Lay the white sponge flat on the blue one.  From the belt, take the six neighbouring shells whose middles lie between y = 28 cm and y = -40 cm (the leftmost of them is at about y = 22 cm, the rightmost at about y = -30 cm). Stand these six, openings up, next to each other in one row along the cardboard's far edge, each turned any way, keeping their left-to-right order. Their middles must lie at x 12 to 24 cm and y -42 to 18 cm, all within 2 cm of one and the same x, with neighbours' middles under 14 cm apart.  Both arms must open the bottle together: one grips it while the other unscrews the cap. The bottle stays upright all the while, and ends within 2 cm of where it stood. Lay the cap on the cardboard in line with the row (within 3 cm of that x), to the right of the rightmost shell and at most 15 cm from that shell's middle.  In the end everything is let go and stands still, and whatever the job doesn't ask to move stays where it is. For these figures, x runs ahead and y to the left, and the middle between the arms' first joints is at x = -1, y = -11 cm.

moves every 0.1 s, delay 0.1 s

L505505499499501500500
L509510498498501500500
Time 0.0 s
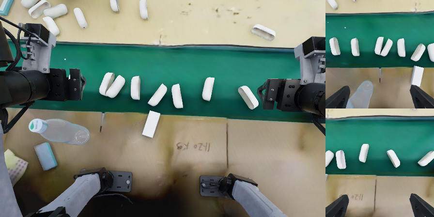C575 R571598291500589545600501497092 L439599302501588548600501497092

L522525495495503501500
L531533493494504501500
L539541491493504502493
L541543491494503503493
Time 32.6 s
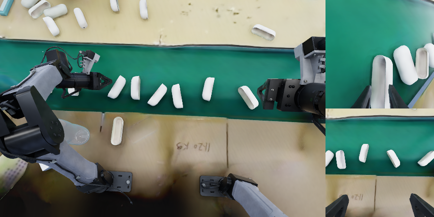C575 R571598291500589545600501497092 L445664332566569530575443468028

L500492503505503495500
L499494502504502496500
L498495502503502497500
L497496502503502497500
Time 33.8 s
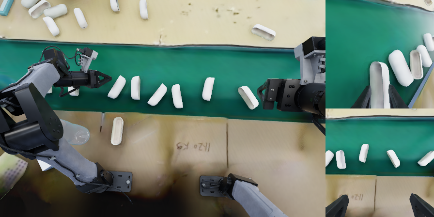C575 R571598291500589545600501497092 L445661334571563532570440461028

L504503498499498501500
L507506495499496501500
L513513492499495501500
L516517490500494501500
L517513496504496503500
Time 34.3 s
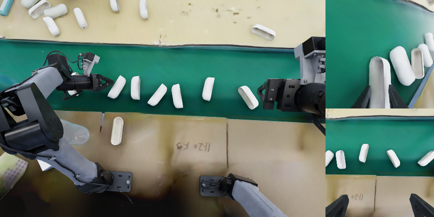C575 R571598291500589545600501497092 L447667330572563530570437466028

L514507502507497504500
L506499508508498505500
L501499509507498506500
L498497508506498506500
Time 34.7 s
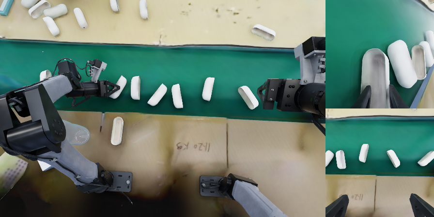C575 R571598291500589545600501497092 L452671327573562530569435468028

L498498506505498506500
L498498503504498506500
L498497503503498506500
L498497503503499506472
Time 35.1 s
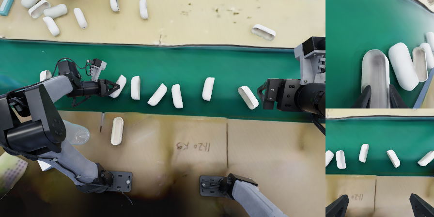C575 R571598291500589545600501497092 L452671328572561532569436467028

L498497503503499506472
L496501503503499507489
L495503501501498505500
L496503501501498505500
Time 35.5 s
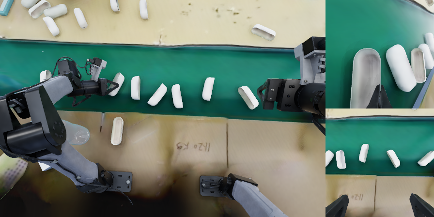C575 R571598291500589545600501497092 L453669329572561533569437465000

L496503501501499504500
L497494501500499503500
L497486501
L498470500
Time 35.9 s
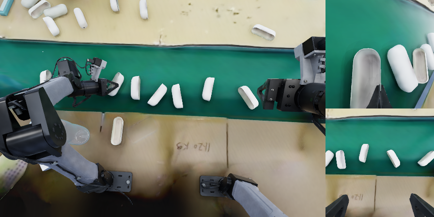C575 R571598291500589545600501497092 L452669329569563535572440466000

L500454500
L503447501501501497500
L505449502502502495500
L507465498500502494500
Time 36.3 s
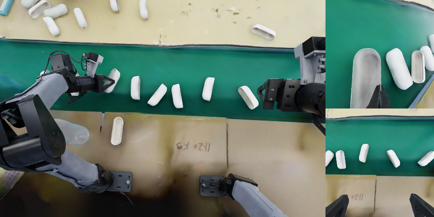C575 R571598291500589545600501497092 L450661331565567537576445466000

L507479495498502493500
L507485495498502493500
L507484498500502494500
L507484500501502494500
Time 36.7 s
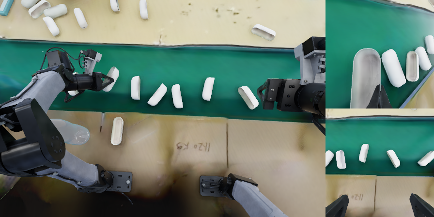C575 R571598291500589545600501497092 L450658330565567535576444467000

L506484501502502495500
L505485501502502495500
L506487500502502495500
L505490500502502496500
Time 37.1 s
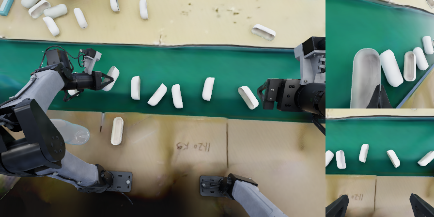C575 R571598291500589545600501497092 L451656330567566535575442467000

L503494500502501498500
L502497500
hold
hold
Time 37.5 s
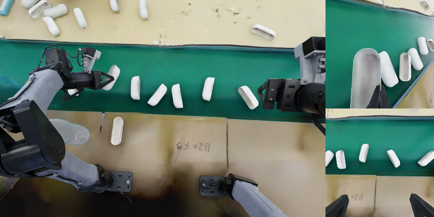C575 R571598291500589545600501497092 L452654330569564535573441465000

L499503500
L499503500
L499503500
L500503500
L500503499
L500503499
L499503499
L500503499
L500503499
L500503499
L499502499
hold
